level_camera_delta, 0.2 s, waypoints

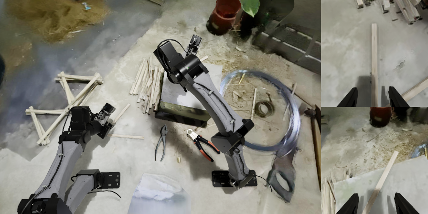R 109 643 389, 33 68 65, 88 2 -47, 54. L -242 833 188, 33 84 43, 80 0 -59, 47. Camera 894, 0 95 30, 100 0 0

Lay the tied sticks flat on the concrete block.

R505519504498505499501 L504516507500501500499
